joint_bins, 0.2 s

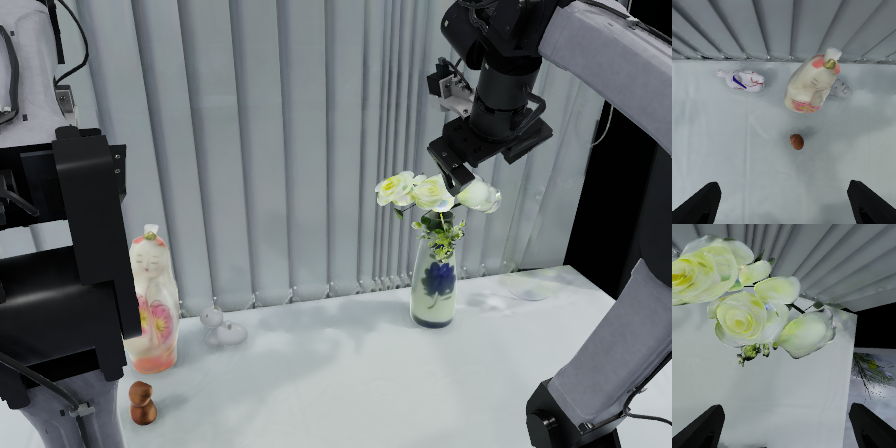R joints 10 71 94 -82 18 -8, 263 -231 319, 52 -21 -83, 15 -93 33, 92. L joints 12 77 99 -83 7 10, 281 271 315, 48 -1 -88, 0 -100 1, 92. Camera -334 133 560, 87 -24 -43, -27 -96 0

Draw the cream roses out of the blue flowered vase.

158 129 119 132 160 135 255 128 128 128 128 128 128 255
